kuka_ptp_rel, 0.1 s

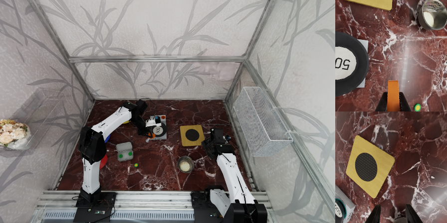R joints 0 59 42 -44 0 60, 256 -308 122, 48 -1 -88, -77 -48 -42, 35. L joints -29 121 107 -73 32 49, 326 29 131, -22 -48 -85, -94 -12 31, 12. Camera -107 -85 905, 63 1 -78, 1 -100 -1

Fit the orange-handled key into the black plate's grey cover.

R: GRIP(35.6)
L: PTP_REL {A1 1.53, A2 1.90, A3 2.19, A4 0.18, A5 2.14, A6 1.63}
L: GRIP(0.0)
